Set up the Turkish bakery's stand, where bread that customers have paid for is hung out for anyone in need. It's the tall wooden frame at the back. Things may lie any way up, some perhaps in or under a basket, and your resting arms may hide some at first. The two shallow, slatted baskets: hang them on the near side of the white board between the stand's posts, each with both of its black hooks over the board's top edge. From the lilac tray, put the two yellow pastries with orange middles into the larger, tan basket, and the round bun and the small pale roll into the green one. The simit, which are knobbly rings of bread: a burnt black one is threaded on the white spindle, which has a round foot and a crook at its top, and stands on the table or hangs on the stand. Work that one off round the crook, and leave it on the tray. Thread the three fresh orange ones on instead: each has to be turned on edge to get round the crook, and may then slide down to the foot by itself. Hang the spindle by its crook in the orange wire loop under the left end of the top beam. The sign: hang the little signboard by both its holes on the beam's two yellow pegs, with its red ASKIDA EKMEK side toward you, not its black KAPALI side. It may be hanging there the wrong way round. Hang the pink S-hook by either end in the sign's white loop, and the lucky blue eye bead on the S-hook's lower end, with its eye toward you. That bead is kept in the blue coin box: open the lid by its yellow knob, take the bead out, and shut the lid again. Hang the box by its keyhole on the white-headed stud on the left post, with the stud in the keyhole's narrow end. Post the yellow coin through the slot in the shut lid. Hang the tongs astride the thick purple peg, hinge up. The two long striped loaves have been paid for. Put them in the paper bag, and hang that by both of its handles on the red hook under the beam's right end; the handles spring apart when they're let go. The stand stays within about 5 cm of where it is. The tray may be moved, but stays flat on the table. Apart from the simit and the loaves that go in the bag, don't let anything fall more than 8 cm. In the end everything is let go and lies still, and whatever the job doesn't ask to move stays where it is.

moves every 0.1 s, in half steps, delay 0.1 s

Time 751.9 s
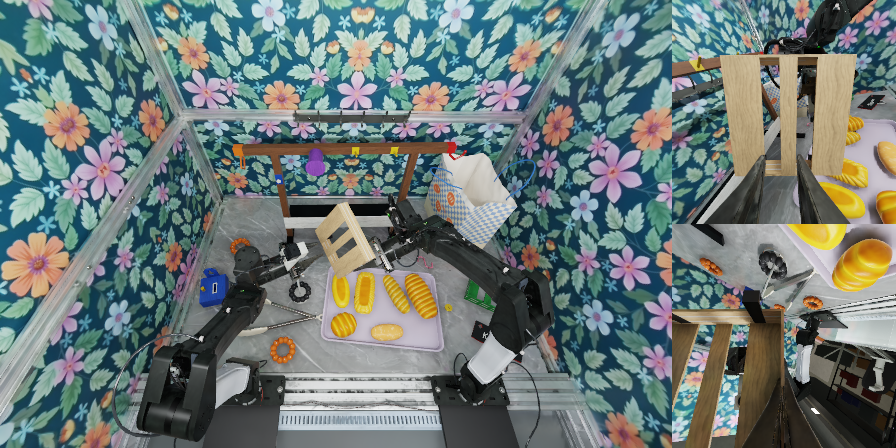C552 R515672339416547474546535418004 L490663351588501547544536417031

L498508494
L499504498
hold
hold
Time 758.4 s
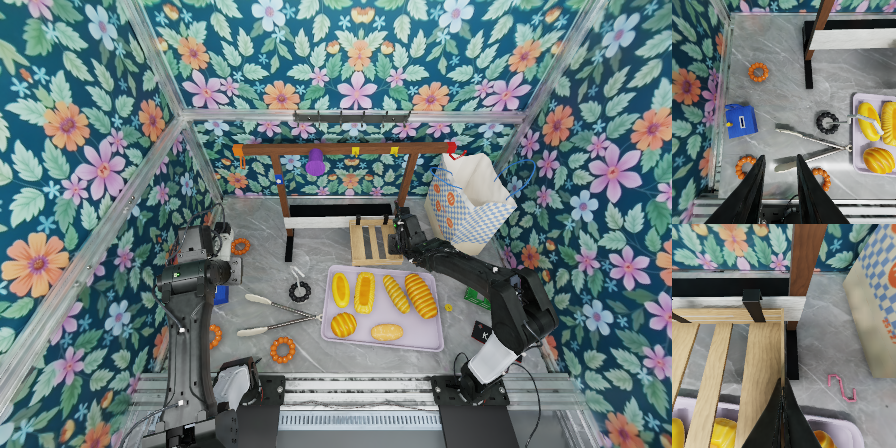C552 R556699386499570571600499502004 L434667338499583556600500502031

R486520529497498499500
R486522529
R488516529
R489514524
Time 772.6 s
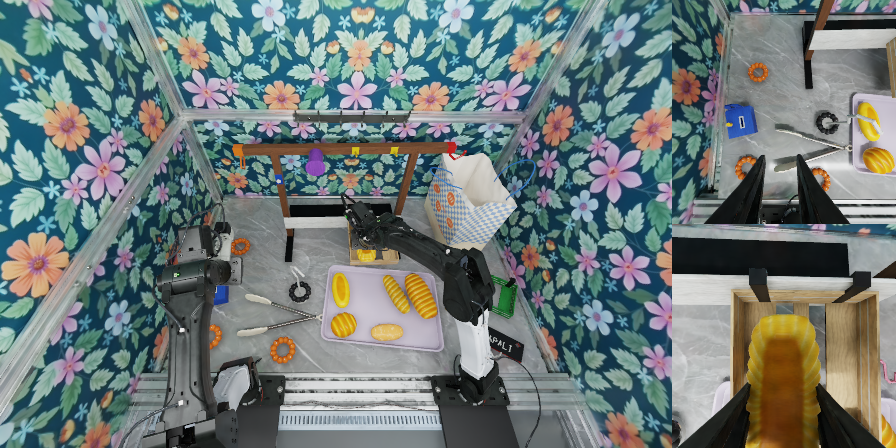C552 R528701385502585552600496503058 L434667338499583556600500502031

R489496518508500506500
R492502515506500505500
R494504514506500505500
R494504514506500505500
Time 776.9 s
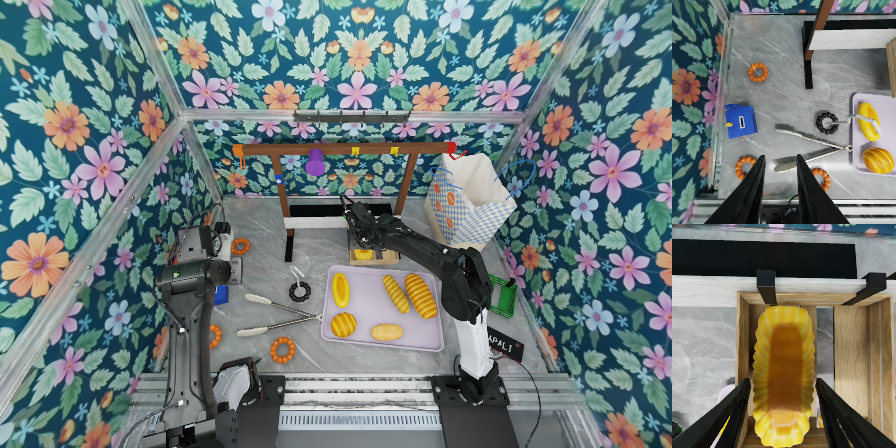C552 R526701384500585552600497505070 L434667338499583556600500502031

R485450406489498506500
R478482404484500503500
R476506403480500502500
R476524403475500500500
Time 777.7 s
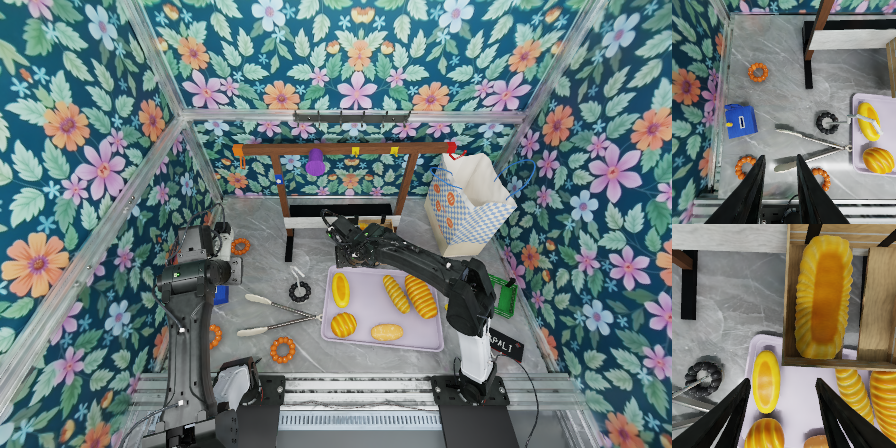C552 R515698362496591541600501508070 L434667338499583556600500502031

R488546443479502494500
R492540448481502493500
R491540451483502493500
R489534451484502495500
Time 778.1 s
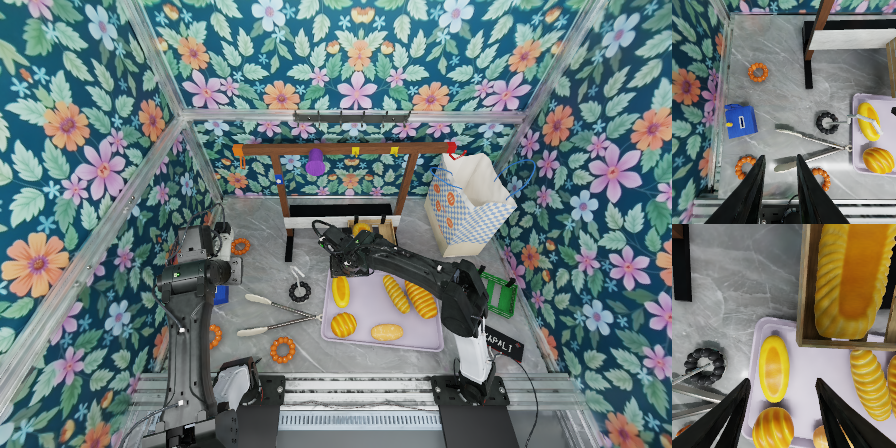C552 R511703356497594535600501508070 L434667338499583556600500502031

R493526458486502496500
R495520464489502497500
R496518468489500497500
R496518468488500495500
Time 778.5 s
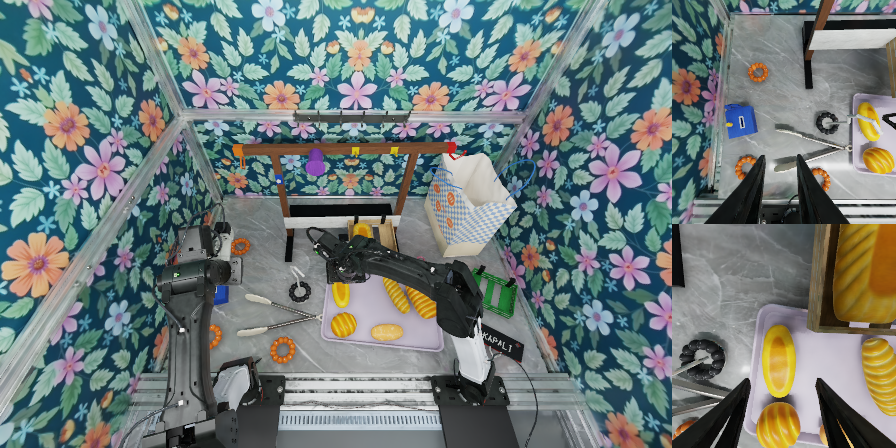C552 R509706352497595531600501508070 L434667338499583556600500502031

R496520468488500495500
R496518468490500495500
R498512473492500496500
R501506477492500496500
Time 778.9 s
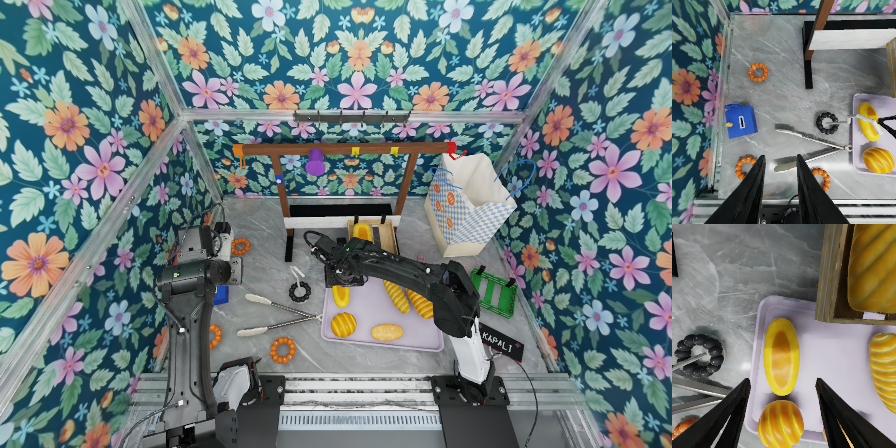C552 R508708350498596528600500508070 L434667338499583556600500502031

R504506480492500496500
R505506482494500495500
R505504482495500497500
R505504484495500497500
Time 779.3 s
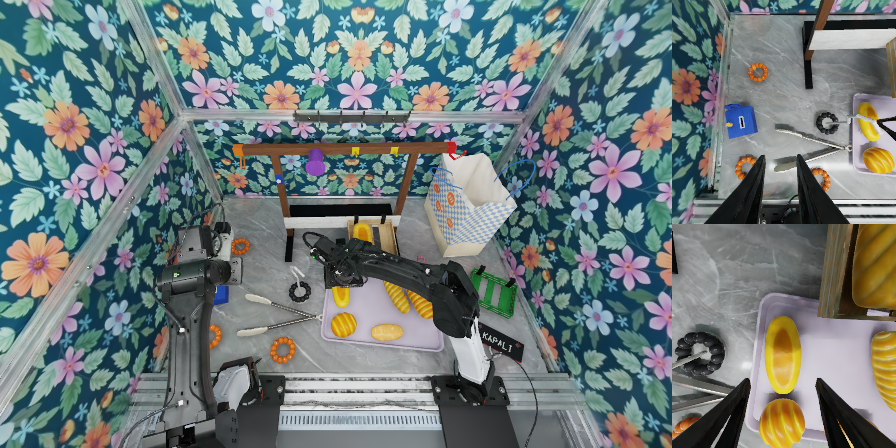C552 R508708349498596528600500508070 L434667338499583556600500502031

R503504484
R505504488
R504504492
R503502497
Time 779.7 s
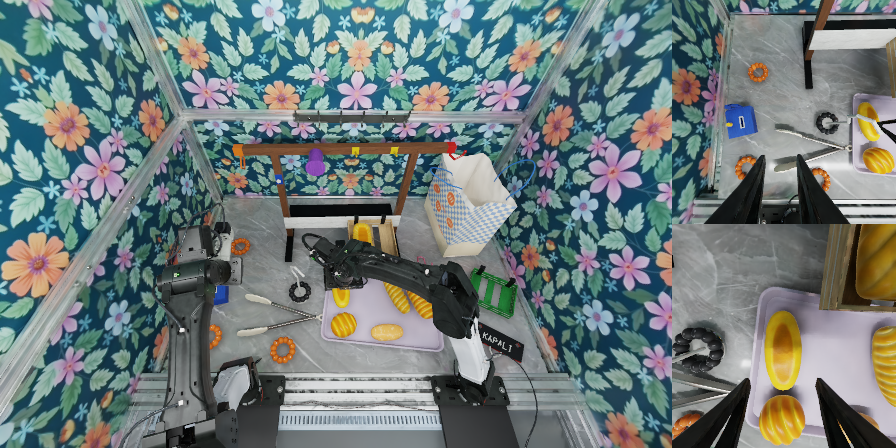C552 R508709347498597526600499508070 L434667338499583556600500502031

R504502499
hold
hold
hold
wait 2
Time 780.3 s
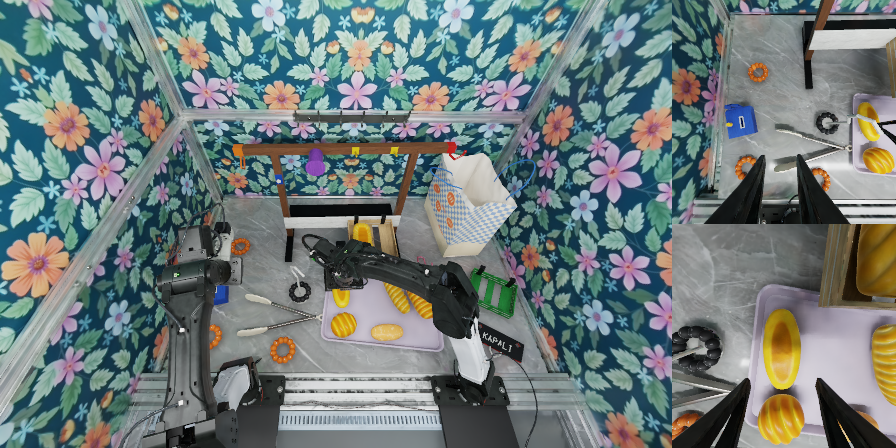C552 R508709347499597526600499508070 L434667338499583556600500502031

hold
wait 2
R497522509
R496542514
R493554519501498502500
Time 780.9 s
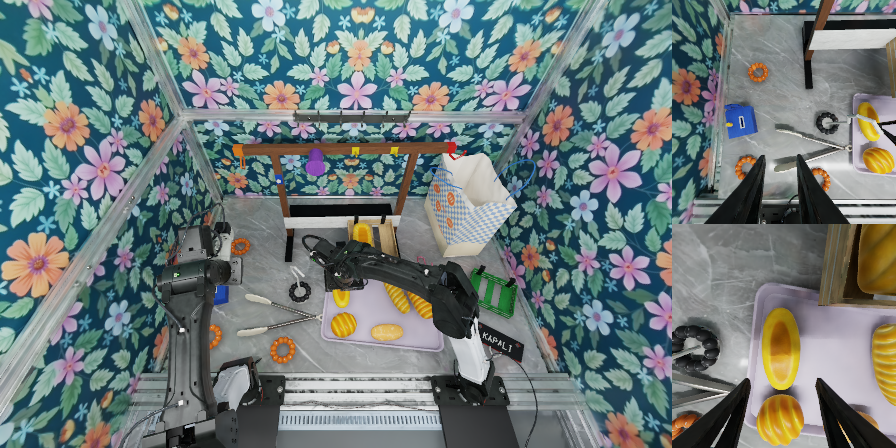C552 R509710347499597525600498508070 L434667338499583556600500502031

R491546519
R490540520
R490534520
R492532521
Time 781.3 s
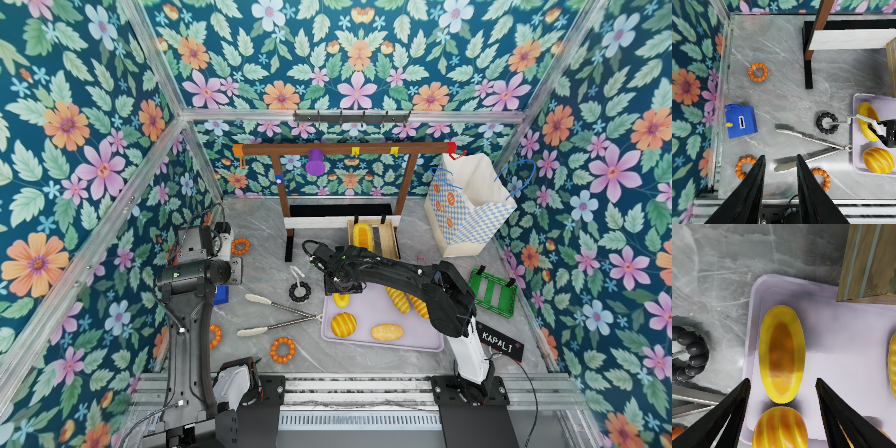C552 R508716347499597525600498509070 L434667338499583556600500502031

R496532520
R495530518
R497528518
R497526516
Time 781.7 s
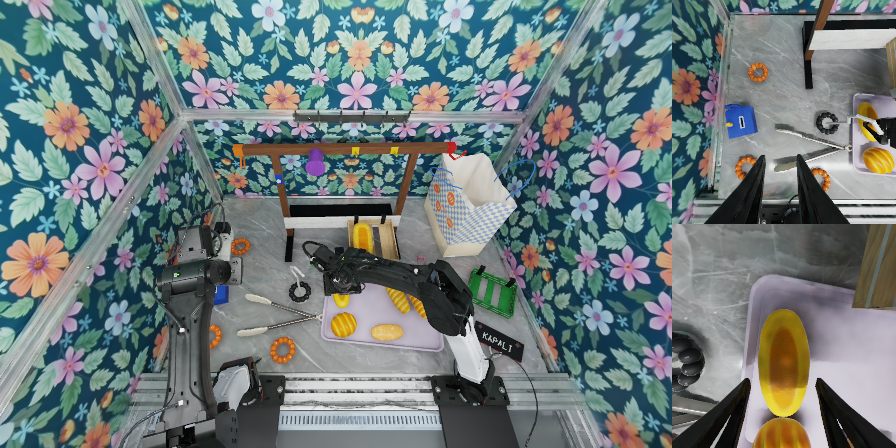C552 R507719348499597525600499509070 L434667338499583556600500502031

R498528515
R499528517
R499528517
R500524515
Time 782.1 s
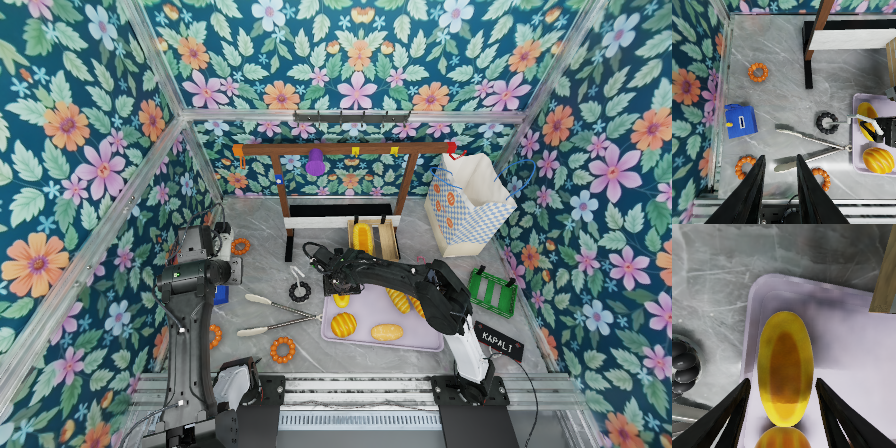C552 R507722349498597525600499509070 L434667338499583556600500502031

R500518513
R499514511
R499512511
R500512513502498499495
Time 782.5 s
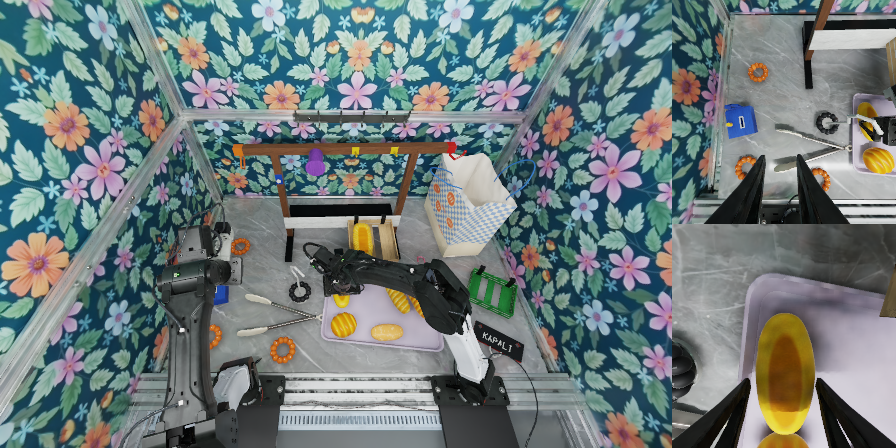C552 R507723349498597525600499509070 L434667338499583556600500502031

R499512511502498499495
R501512510499500498495
R502508508499500498495
R501502504500500500495
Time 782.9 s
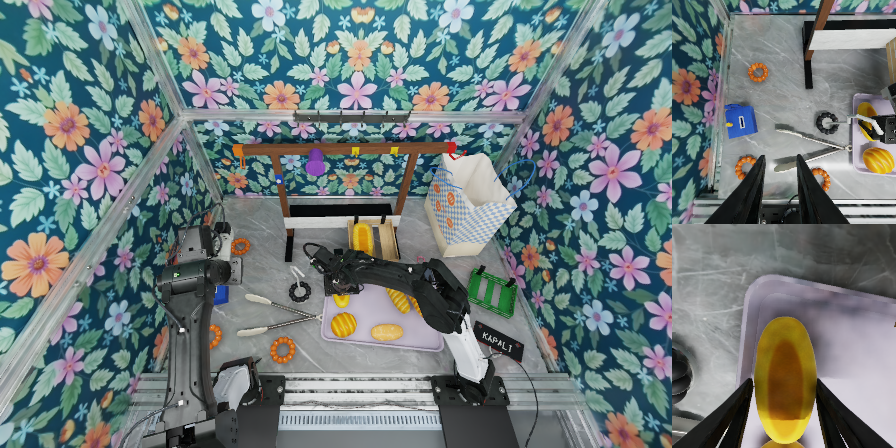C552 R507725350499597525600499510063 L434667338499583556600500502031

R497494503503500501495
R496492501503500501495
R496492501501500502495
R498492501501500502495
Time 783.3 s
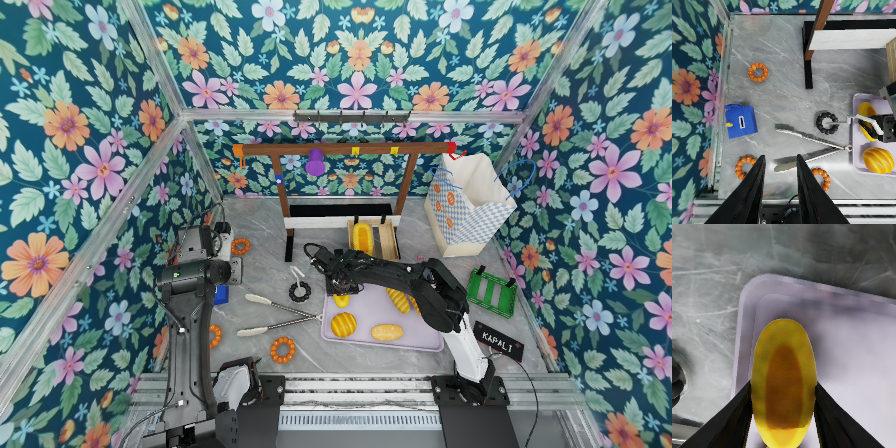C552 R507726351499597525600499510056 L434667338499583556600500502031

R498492501501500502495
R498492501501500502495
R498492501501500502495
R498492501501500502495
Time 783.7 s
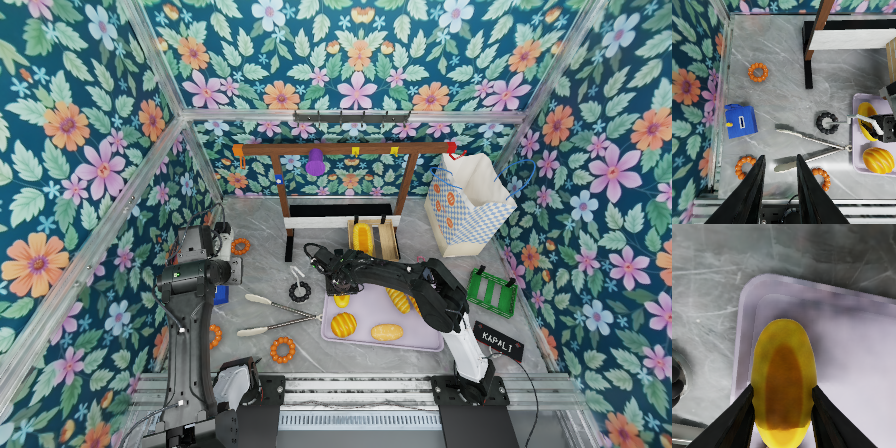C552 R507726351499597525600499510050 L434667338499583556600500502031

R498492501501500502495
R498494501501500502495
R498494501501500502495
R498494501501500502508
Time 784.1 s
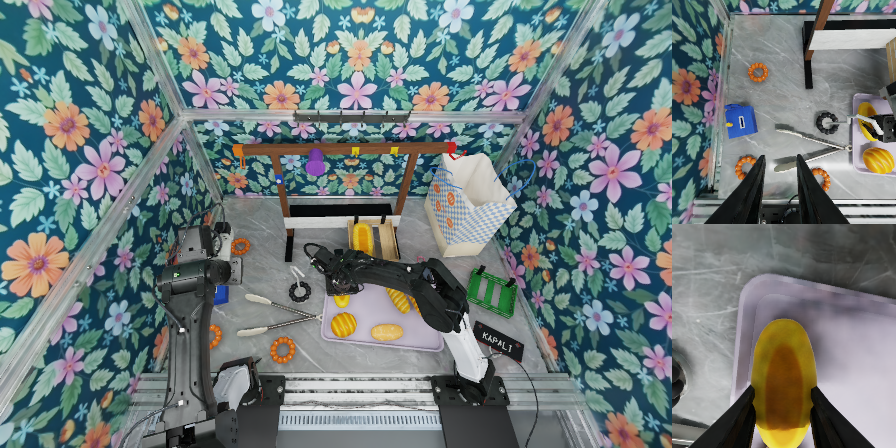C552 R507726351499597525600499510049 L434667338499583556600500502031

R498494501
R498494501
R498494501
R498494501
R498494501
R498494501
R498494501
R498494501
R498496501
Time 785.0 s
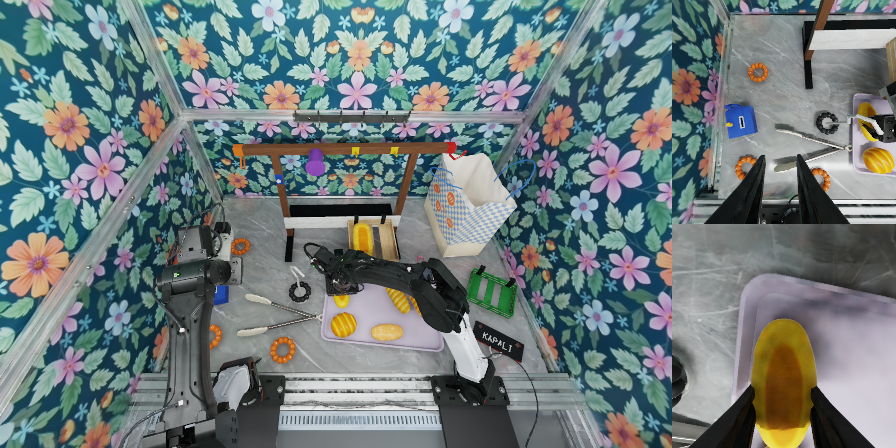C552 R507725350499597525600499510049 L434667338499583556600500502031

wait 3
R501490502
R501480502
R503470501
R504464499
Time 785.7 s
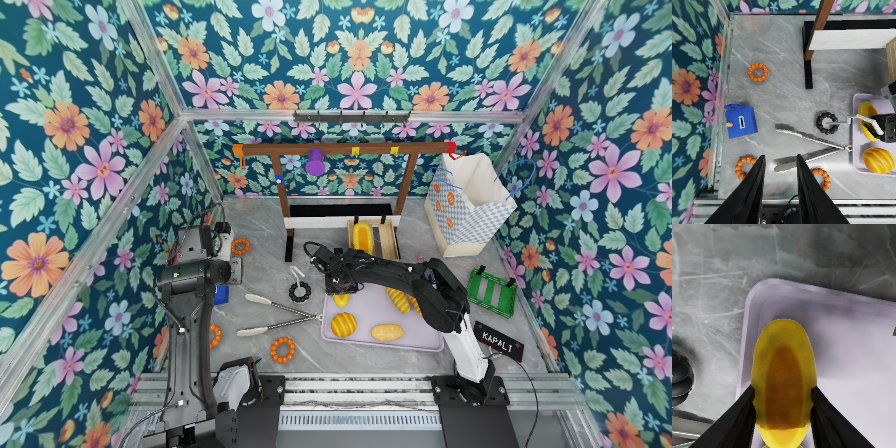C552 R507724351497597526600500510049 L434667338499583556600500502031

R503444491499498496500
R503424482499494496500
R494404460495486497500
R489392438493476498500
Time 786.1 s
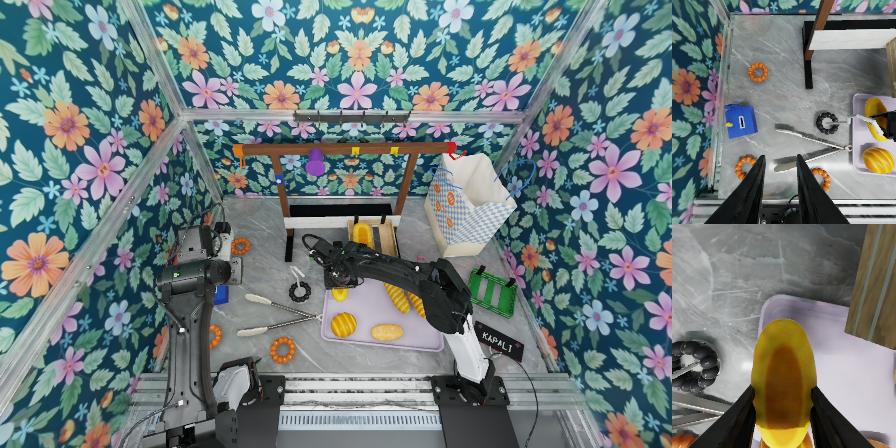C552 R505714352496596527599502510049 L434667338499583556600500502031

R504390438491474499500
R527394447489474499500
R560426483491488499500
R574452510493496498500
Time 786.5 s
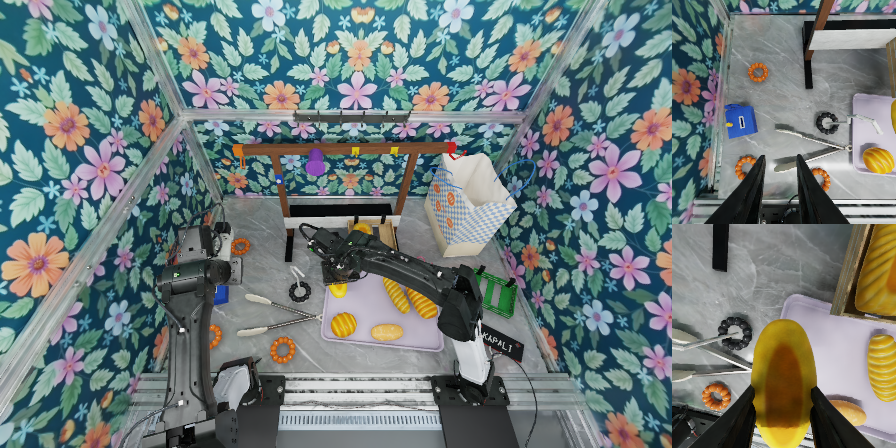C552 R504694345488596526598507521049 L434667338499583556600500502031

R584474532495506497500
R562502523494504495500
R557510520492504496500
R556506524493504498500
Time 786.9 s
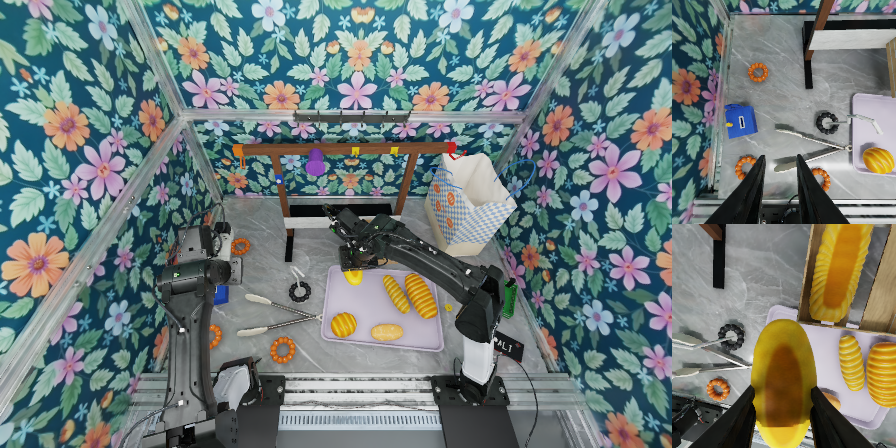C552 R515685351486595527598510517049 L434667338499583556600500502031

R565496532494506502500
R552498526496506499500
R554496525496504501500
R555498527496504501500
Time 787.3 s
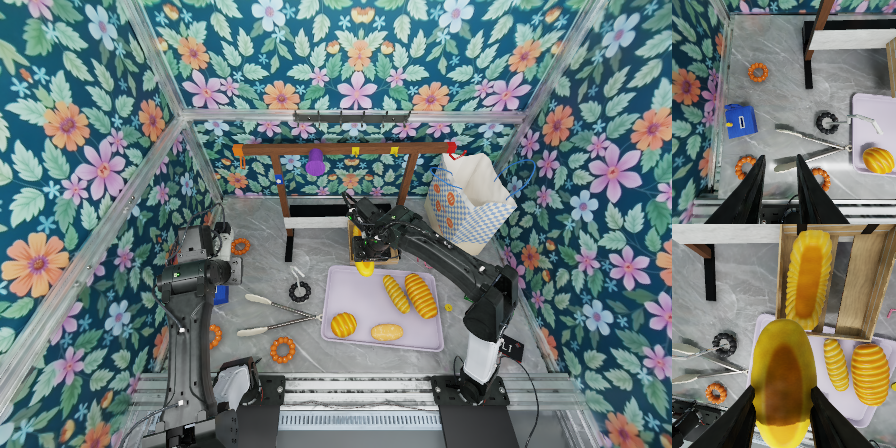C552 R524682357485595528599512512049 L434667338499583556600500502031

R563494533496506501500
R550500526496506499500
R550498526496504501500
R549494531497504503500
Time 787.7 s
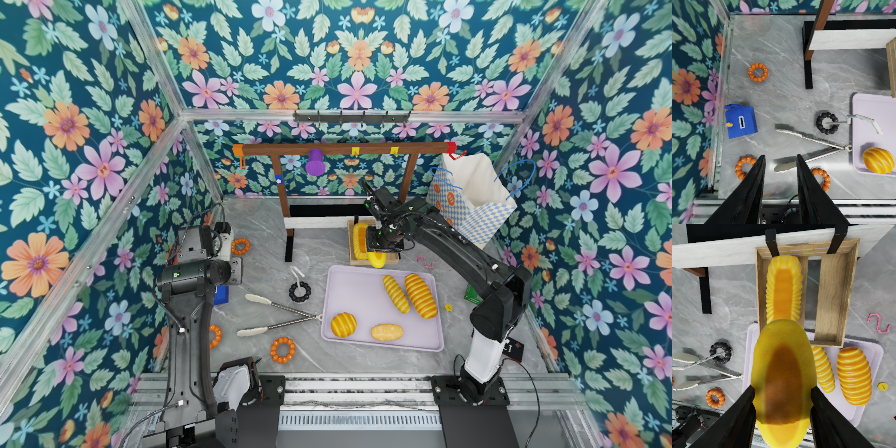C552 R533679363485594529599514506049 L434667338499583556600500502031

R558484538497506505500
R546486532499506503500
R532498536502502499500
R523514541502500493500
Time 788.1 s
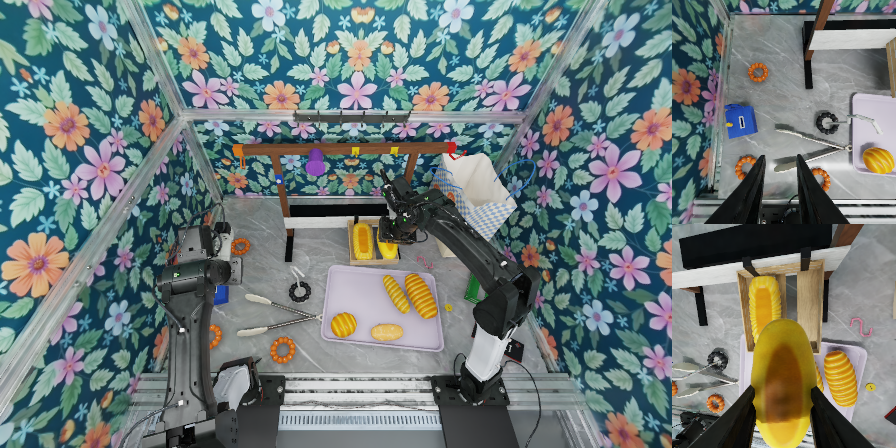C552 R542676369484594531599516501049 L434667338499583556600500502031

R524524555503500491500
R530532570507504487500
R520566576502502479500
R503590577500498473500
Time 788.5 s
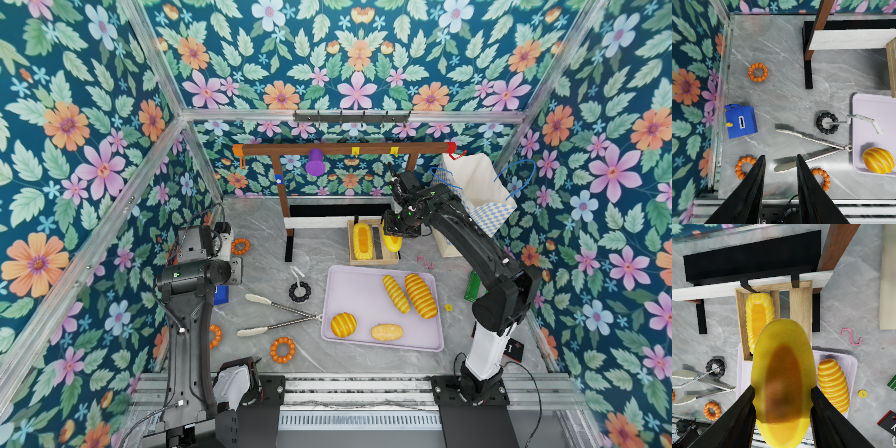C552 R546675374486593535599514500049 L434667338499583556600500502031

R488596575502496472500
R491578559504496478500
R491566545502496485500
R486558536501496489500
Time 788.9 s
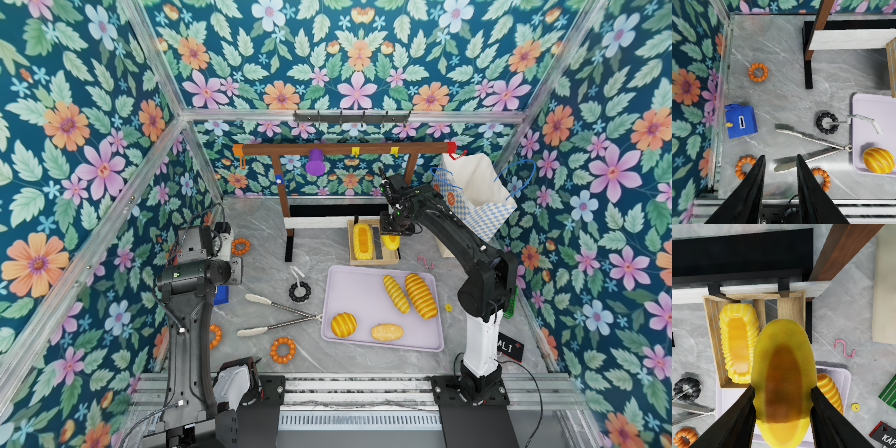C552 R547686383496594533600504501049 L434667338499583556600500502031

R485562532498496492500
R486568528495496491500
R486562523496496493500
R488554523496496495500
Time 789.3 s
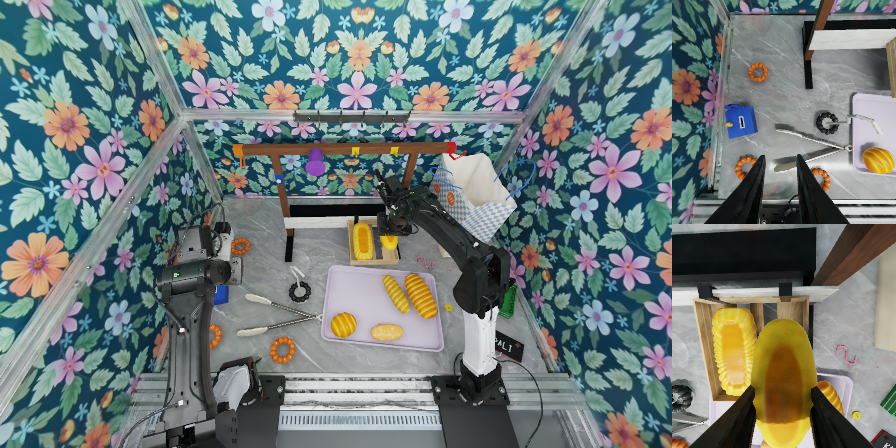C552 R546690385498594533600502502049 L434667338499583556600500502031

R490552522498498494500
R492554521498498494500
R494556521496498495500
R496560520496498495500
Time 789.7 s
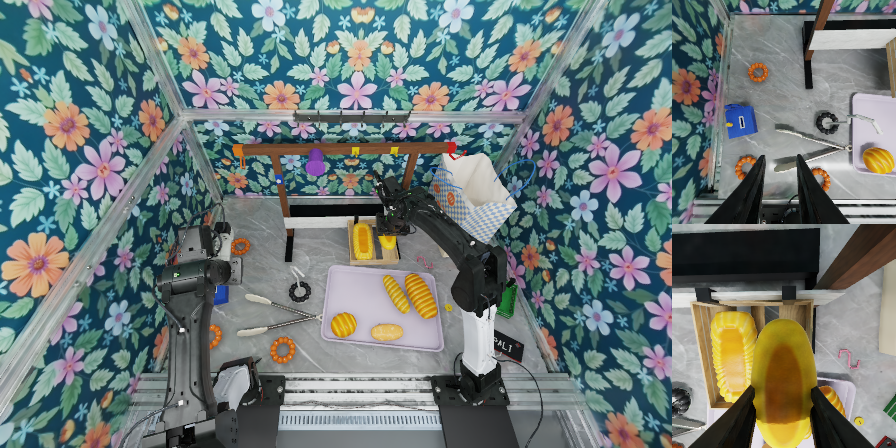C552 R545691387497594534600502503049 L434667338499583556600500502031

R497560516494498494500
R497556511494498494500
R498554507494500494500
R498552507494500494500
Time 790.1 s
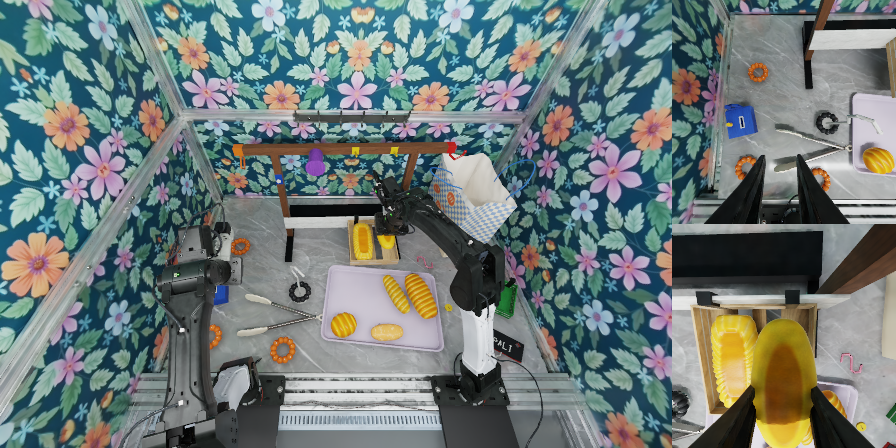C552 R545692388497594535600502504049 L434667338499583556600500502031

R500552506494500494500
R502550506494500494500
R502546506494500494500
R501530504496500495500
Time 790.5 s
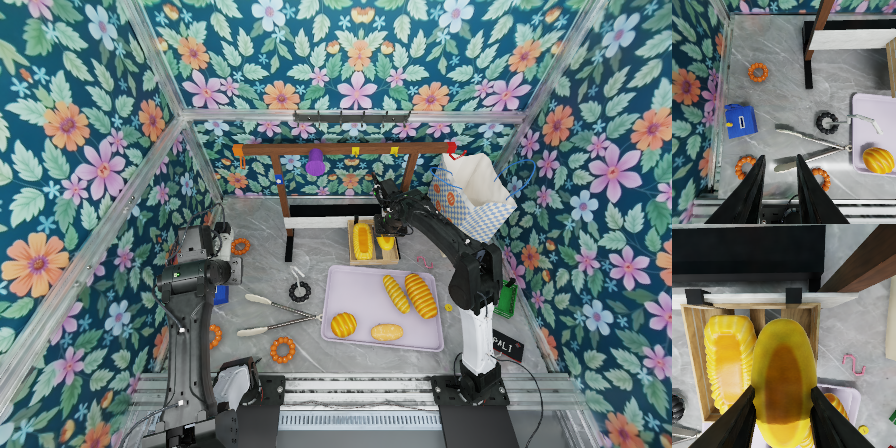C552 R544696388498594533600501503049 L434667338499583556600500502031

R501510504
hold
R502496499
R501496497
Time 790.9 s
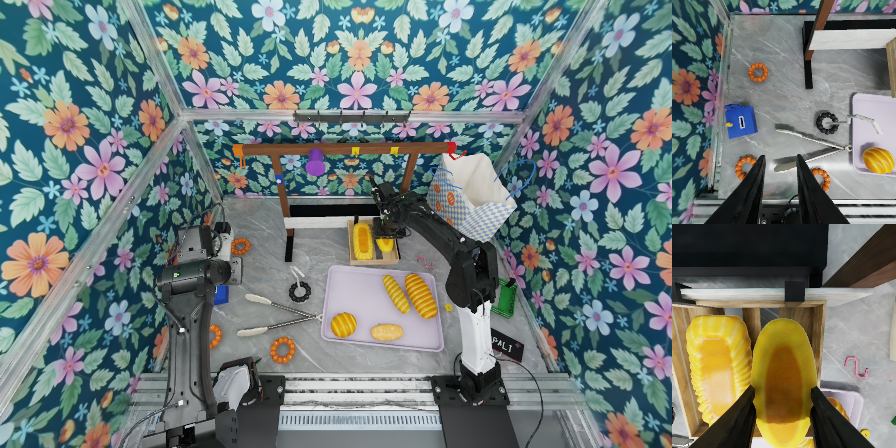C552 R545699389500595532600499503049 L434667338499583556600500502031

R499496498
R499494498
R499494498
R499494498
R500494500
R502494499
R502494499
R500494500500500500516
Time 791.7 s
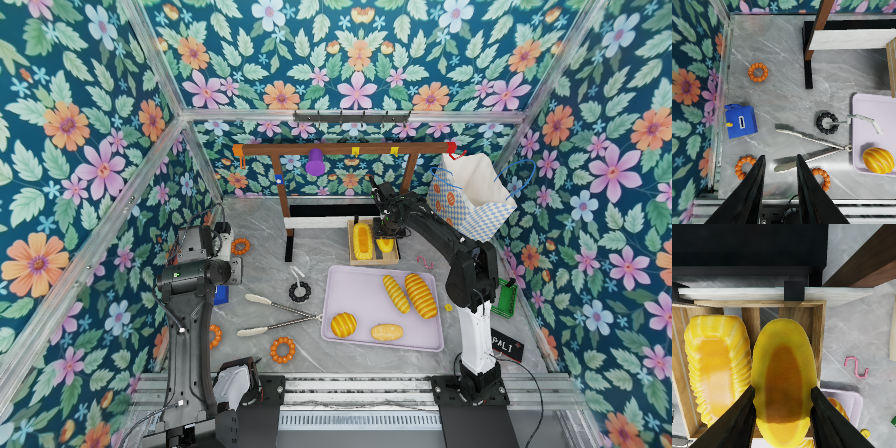C552 R545700389500595532600499503049 L434667338499583556600500502031

R499494498500500500516
R499494498500500500510
R502494499
R500496500
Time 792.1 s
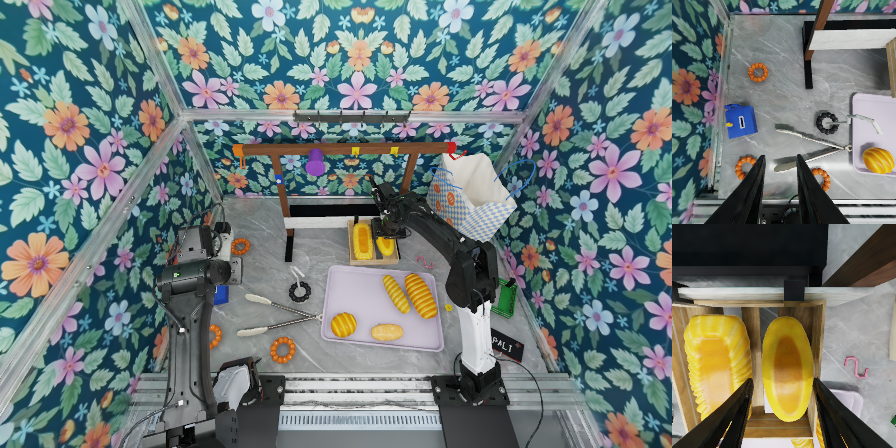C552 R545700389500595532600499503064 L434667338499583556600500502031

R500496500
R499460490
R498424480
R509396468503498503500
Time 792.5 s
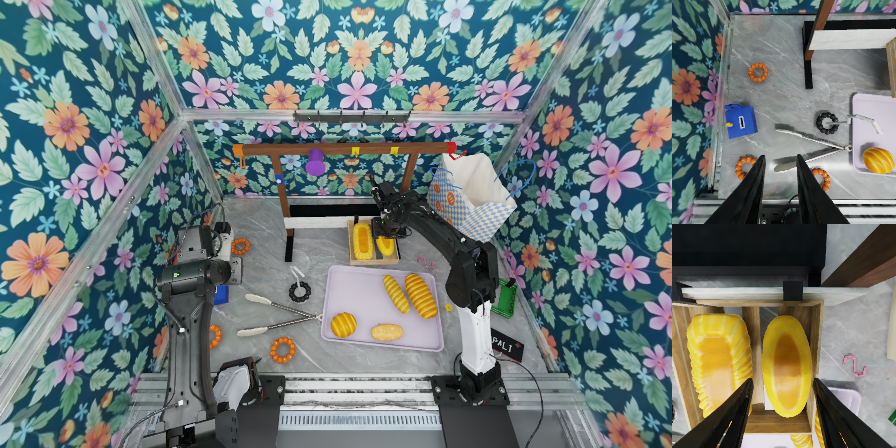C552 R545697389500595532600499503064 L434667338499583556600500502031

R519392454505496503500
R541430430507492502500
R552458425514488506500
R556484426519486507500
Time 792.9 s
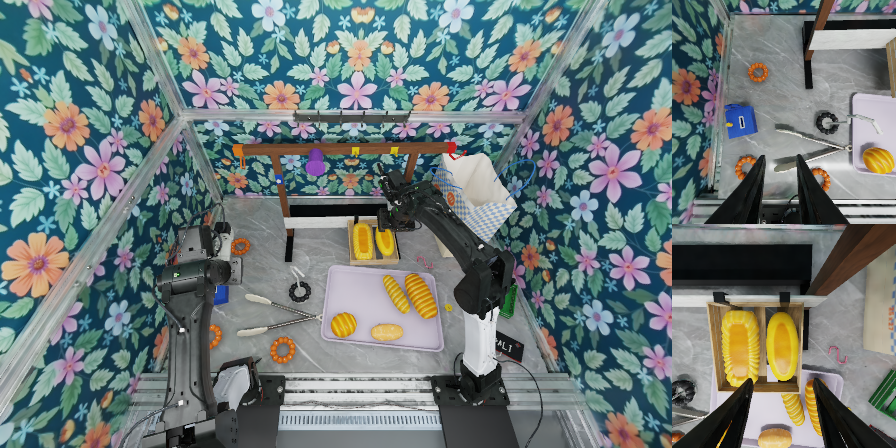C552 R549683382498593536600500505064 L434667338499583556600500502031

R546500446524486511500
R535512464529486514500
R529522466527486512500
R525526467536484516522
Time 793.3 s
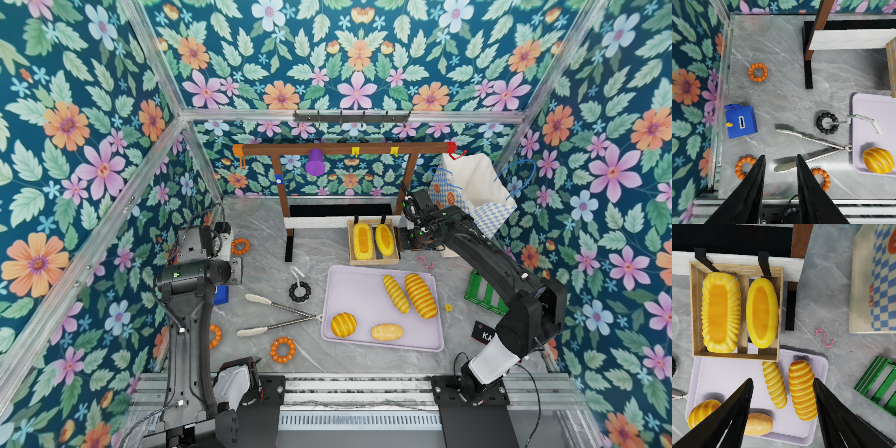C552 R560684367496591542599500511064 L434667338499583556600500502031

R524526469546482519522
R510514486539486517512
R503510495541486516500
R499516496543486516500
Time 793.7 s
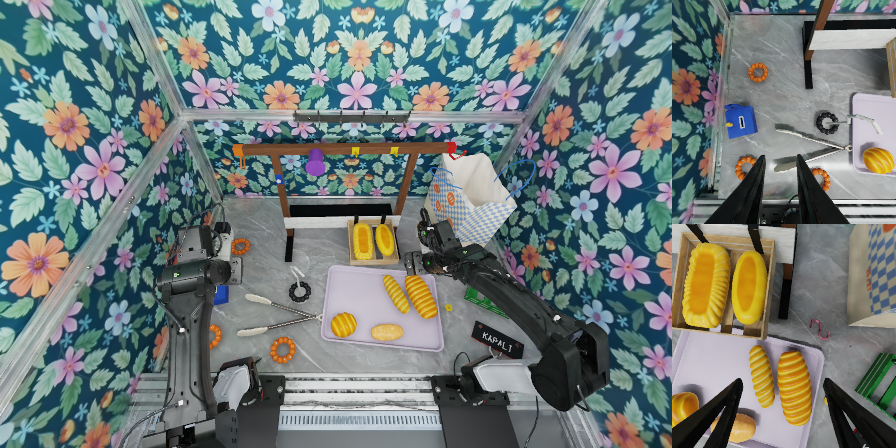C552 R567689358490584553599502516086 L434667338499583556600500502031

R504530486533488513500
R509530481531488511500
R507526487530490509500
R512544473528490508500
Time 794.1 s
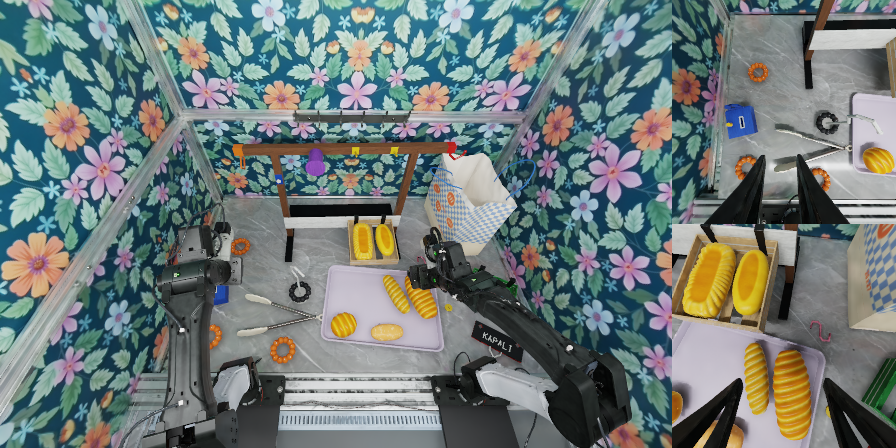C552 R570696352485576563598502521086 L434667338499583556600500502031

R503528484521492506500
R503526489516492505500
R501524491512492505500
R505540482507494502500
